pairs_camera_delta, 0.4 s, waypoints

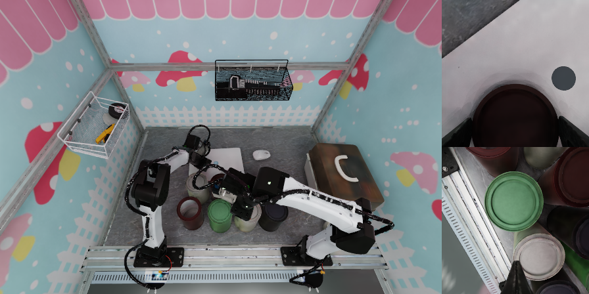R 57 221 653, -23 53 82, 38 -73 58, 0. L -102 87 1010, 28 25 93, 83 42 -36, 88. Camera 878, 0 -63 -78

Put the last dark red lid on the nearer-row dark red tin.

R: position x=-12 y=-45 z=-10 rotation rx=+2.3 ry=-1.2 rz=+6.1 | L: position x=+2 y=-60 z=-64 rotation rx=+2.1 ry=+0.6 rz=-0.7 grip=-3
